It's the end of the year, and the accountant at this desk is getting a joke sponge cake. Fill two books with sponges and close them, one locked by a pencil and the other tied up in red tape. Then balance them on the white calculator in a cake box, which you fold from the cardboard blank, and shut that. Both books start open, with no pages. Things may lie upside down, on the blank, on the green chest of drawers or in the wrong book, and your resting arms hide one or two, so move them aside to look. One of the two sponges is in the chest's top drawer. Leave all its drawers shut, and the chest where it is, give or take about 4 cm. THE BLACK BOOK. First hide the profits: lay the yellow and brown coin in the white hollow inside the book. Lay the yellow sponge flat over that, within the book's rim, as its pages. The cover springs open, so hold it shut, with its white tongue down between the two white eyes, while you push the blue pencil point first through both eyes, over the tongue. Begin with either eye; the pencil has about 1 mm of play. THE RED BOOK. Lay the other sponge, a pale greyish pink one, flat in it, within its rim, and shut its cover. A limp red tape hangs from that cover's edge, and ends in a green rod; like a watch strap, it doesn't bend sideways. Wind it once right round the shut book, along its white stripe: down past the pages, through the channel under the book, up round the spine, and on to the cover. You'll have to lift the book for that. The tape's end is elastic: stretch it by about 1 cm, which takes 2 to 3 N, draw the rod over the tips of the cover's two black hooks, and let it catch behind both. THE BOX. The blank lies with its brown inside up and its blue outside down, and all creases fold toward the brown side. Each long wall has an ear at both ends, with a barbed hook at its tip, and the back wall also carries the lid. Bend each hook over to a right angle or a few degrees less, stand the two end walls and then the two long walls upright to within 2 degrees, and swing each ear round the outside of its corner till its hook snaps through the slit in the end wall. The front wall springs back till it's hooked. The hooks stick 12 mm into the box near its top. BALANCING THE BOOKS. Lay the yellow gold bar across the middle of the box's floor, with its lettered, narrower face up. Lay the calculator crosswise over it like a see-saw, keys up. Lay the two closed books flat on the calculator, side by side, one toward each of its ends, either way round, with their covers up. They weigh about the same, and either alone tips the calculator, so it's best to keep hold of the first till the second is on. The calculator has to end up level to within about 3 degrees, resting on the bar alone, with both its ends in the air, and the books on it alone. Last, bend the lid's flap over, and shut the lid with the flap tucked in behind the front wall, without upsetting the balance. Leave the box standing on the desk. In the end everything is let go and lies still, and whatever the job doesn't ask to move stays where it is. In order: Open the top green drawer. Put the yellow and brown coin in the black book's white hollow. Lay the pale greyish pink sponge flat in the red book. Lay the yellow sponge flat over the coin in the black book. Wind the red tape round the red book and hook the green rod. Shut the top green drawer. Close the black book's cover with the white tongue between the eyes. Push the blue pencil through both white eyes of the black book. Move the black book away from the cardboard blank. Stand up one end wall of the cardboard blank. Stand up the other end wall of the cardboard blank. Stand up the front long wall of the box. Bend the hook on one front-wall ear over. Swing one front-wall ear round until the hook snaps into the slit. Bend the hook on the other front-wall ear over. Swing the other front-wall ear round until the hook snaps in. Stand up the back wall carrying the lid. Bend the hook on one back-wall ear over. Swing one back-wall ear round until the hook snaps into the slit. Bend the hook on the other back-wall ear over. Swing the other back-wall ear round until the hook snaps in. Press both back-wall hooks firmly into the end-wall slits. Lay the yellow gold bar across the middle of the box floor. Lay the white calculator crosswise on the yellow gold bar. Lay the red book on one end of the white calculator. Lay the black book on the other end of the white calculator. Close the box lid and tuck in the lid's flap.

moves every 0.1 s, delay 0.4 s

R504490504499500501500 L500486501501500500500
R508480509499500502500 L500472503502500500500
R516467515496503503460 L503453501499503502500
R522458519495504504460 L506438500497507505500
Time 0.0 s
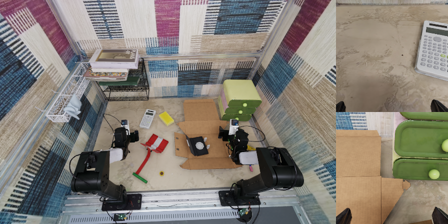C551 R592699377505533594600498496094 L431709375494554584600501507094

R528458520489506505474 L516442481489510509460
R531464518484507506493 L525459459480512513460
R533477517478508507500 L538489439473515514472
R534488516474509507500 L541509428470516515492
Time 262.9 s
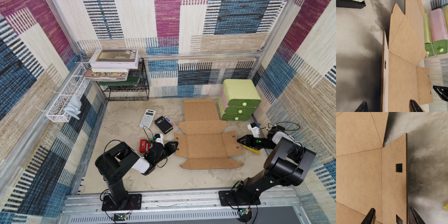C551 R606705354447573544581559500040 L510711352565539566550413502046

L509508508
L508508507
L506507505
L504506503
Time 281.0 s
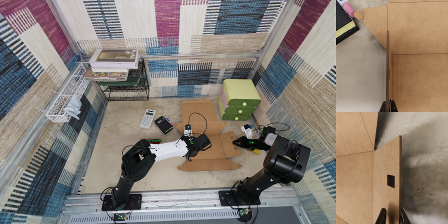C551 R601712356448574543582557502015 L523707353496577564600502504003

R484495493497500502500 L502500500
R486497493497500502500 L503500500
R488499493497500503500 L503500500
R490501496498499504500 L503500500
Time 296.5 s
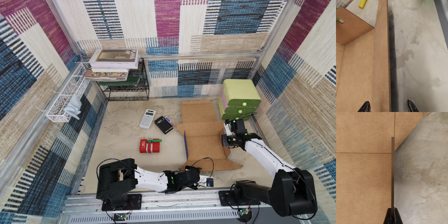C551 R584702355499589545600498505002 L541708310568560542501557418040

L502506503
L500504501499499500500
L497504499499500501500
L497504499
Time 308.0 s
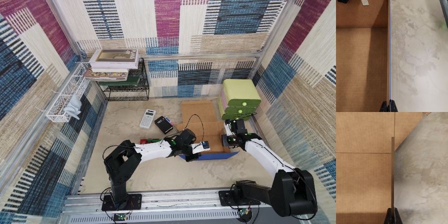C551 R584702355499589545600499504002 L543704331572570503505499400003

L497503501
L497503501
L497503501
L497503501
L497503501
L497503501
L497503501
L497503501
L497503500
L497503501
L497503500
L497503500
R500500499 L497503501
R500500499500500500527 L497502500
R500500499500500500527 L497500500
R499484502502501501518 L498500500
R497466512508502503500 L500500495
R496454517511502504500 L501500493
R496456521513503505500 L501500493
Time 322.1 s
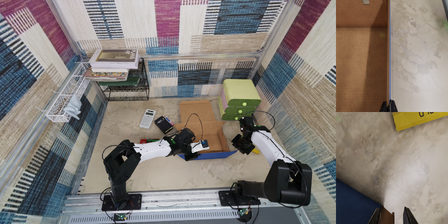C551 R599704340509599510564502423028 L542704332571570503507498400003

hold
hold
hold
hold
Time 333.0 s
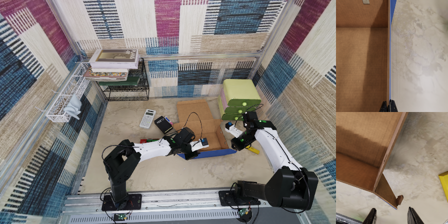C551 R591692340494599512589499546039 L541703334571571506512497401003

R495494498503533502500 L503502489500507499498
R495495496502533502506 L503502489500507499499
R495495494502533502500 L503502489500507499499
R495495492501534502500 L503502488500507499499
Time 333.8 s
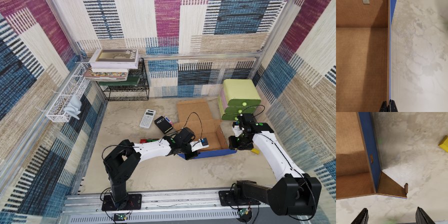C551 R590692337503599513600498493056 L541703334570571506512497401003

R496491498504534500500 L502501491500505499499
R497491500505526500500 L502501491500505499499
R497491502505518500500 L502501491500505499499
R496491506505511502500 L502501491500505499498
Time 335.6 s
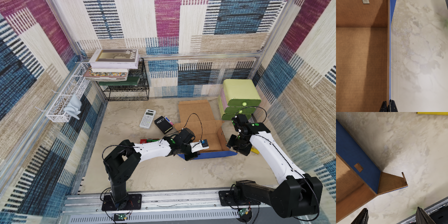C551 R589691334510599509584497446056 L541704333571571505508498400003

R496494506504502502500 L501499498
R496494506503502502500 L501499498
R496494505503502502500 L502499498
R496494505503502502500 L501499498
R496494505503502502500 L501499498
R496494506504502501500 L501499498
R496494506504502501500 L501499498
R496495506504502501500 L501499498
R494503505504509501513 L501499499
R491509504504515500513 L501499499
R491513503504516500507
R493514502503517500500
R495512503503516500500
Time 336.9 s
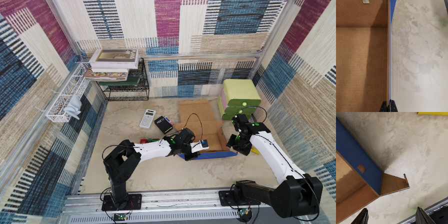C551 R589691334509599510584498446059 L541704332571571504507498400003

R495511503503515499500
R494510502503513499500
R495510502503513499500
R497507502503511499500
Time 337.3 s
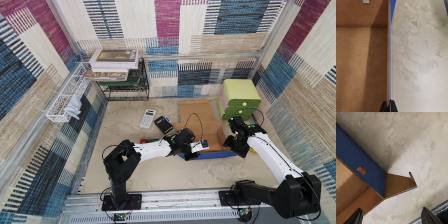C551 R586694334510599510577499436069 L541704332571571504507498400003

R498505503502508499500
R499503503502505499500
R498499502502503500500
R497496501502502501500
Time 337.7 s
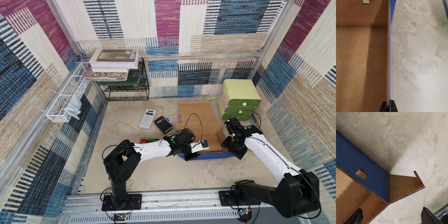C551 R585697334511599510570499429069 L541704332571570503506498400003

R498496500
R498497500
R497497501
R497497500
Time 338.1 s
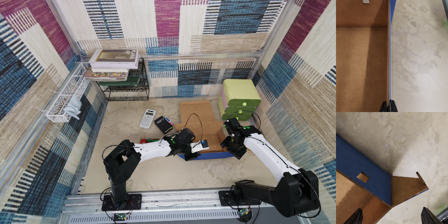C551 R584698334511599511568500427069 L541704332571570503506498400003

R497497501
R498497501
R498497500
R498497500
R497497501
R497497500
R497497501
R498497500
R498497500
R498504500
R498510500
R498513500
R497513501
R497510504502502501500
R497510504502502501500
R497510503
R497509502
R498506502
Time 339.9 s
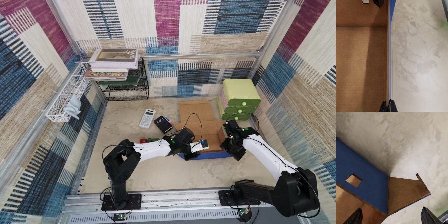C551 R585701333511599510568499427069 L541704332571570503506497400003

R497503502
R497500502
R497498501
R498498501
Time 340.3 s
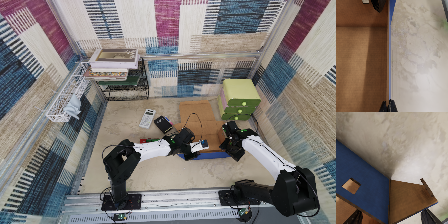C551 R585704333511599510568500427069 L541704332571570503507497400003

R498498501
R498498501
R498498501
R497498501
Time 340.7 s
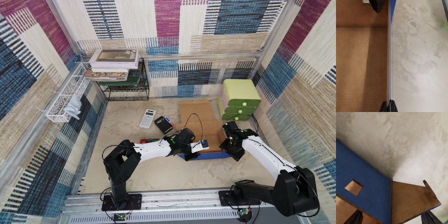C551 R584704334511599511568501427069 L541704332571570503507497400003

R498498501
R498498501
R498498501
R498498501
R498498501
R498498501
R498498501
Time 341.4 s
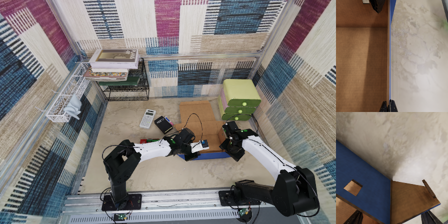C551 R584704334511599511567501426069 L542704332571570503507497400003

R498499501
hold
hold
hold
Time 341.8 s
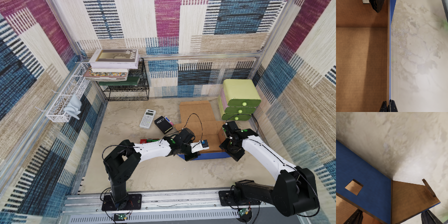C551 R584703334511599511567501426069 L542704332571570503507497400003

R503500501
R507499502499501499500
R507499507
R505498512501500499500
R503499514502497500500
R502499515503494501500
R502500513503488501494
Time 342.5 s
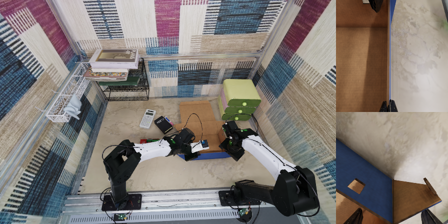C551 R584703335511599511566501425069 L542704332571570503507497400003

R500500511502484502494
R500500510502480502490
R499500510503479501493
R499500511504478501490
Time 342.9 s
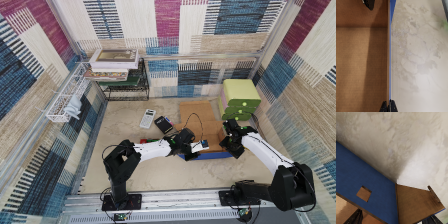C551 R585703337510599510567501426068 L542704332571570503507497400003

R499500512504478501493
R502500512504475501487
R505500512505472501490
R503500512505470501488
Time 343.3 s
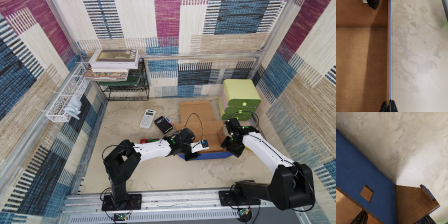C551 R585703337508599510578500438056 L542704332571570503507497400003

R501500512506469501493
R498500510506471501490
R497500510506473501493
R496500509506475501490
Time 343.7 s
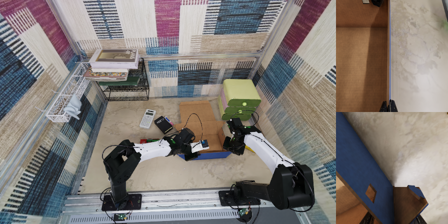C551 R586703338504599510589501455041 L542704332571570503507497400003

R495500507506476501493
R495500505505477502491
R494500503505477502494
R492500501504483503490
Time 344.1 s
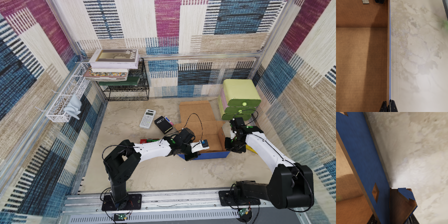C551 R586703339502599512598501479028 L542703332571570503507498400003

R490501501504489502493
R491501500503494502500
R493501501503496501500
R492501500503497502500
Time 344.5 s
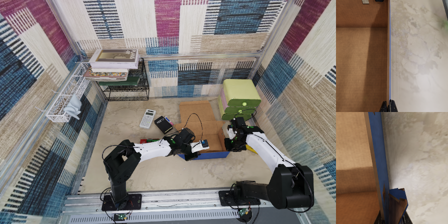C551 R586703340499599513600501498017 L542703332571570503507498400003

R492501500503497502500
R492501500502498503500
R494502499501498502500
R496502498
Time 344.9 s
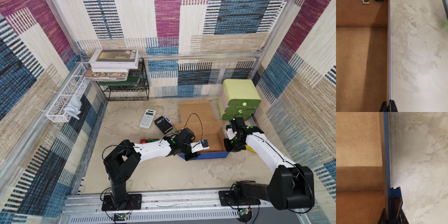C551 R585703340499599514600501503012 L542703332571570503507498400003

R496502498501498502488
R496502498501498502488
R497502498
R498502498
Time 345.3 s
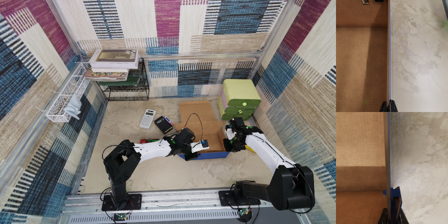C551 R585703340500599514600500503012 L542703332571570503507498400003

R498502498
R498502498
R498502498
R498502499
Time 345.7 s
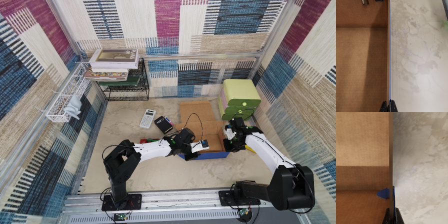C551 R584703340499599514600501505005 L542704332571570503506498400003

R498502500
R498501500
R498501500
R498501501
R498501501
R498501501
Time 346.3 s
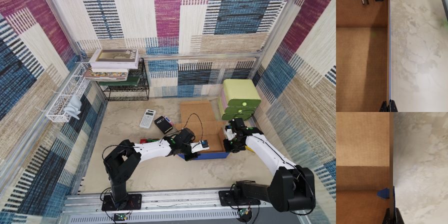C551 R584703340499599514600501505005 L541704332571570503506498400003

R498501501
R498501500
R498501501
hold
L500500500
R498501501 L500501500500500500499
R498500500 L500501500500500500527
R498499500 L500501500500500500527
R499499500 L500485501502501499518
L500471501504502499500
L501460502505503498500
L503457504507503497500
L502453504508503496500
L500457502507503497500
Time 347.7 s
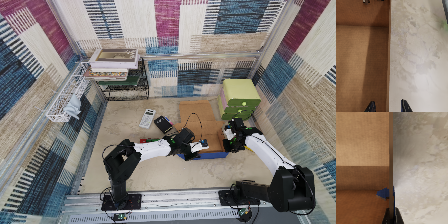C551 R584703340498599515600501505005 L541704331570571502508494401028

L499461502506503497500
L499463502506503497500
L499466502507503497500
L500469503507502497500
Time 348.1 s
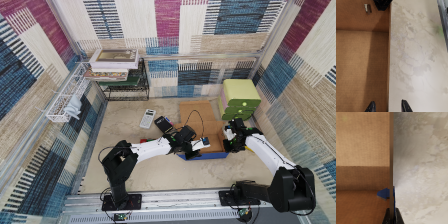C551 R584703340498599515600501505005 L542698332570571502508494401028

L500472503507502497500
L501478503507502497500
L501481504507502498500
L501484504507502498500
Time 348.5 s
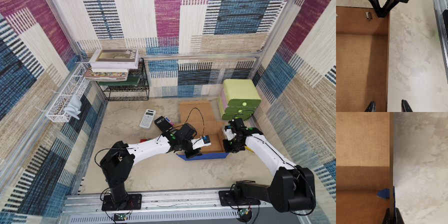C551 R583703340498599515600502505005 L541694331570571501508493401028

L501487505507502498500
L501488505507502498500
L501488505507502498500
L501488505507502498500
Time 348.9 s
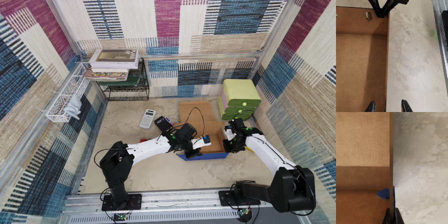C551 R583703339497599515600502505005 L541693331570572500509492401029

L501488505507503498500
L501488505507503498500
L501488505507503498500
L501488505507503498500
L501488505507503498500
L501488505507502498500
L501488505506502498500
L501488505505501498500
L501488505504500498500
L501489505504500498500
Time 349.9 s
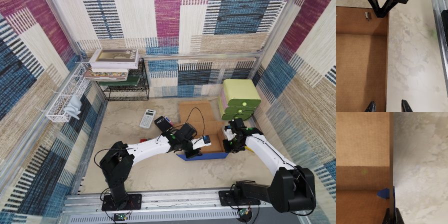C551 R583703339497599514600502506005 L541693331570572500508493401029

L501489504504500498500
L501489504504500498500
L501489505504500499500
L501489505504500498500
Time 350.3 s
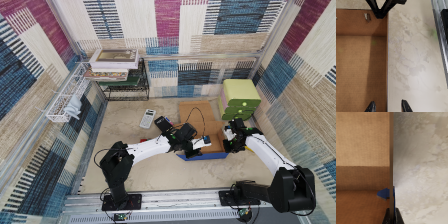C551 R583703339497599514600502506005 L541693331570572501507494400029

L501489504503499498500
L500491504503499499500
L500491504503499499500
L500491504503499499500
L500491504503499499500
L500491503503499499500
L500492503
L500493502
L500494501
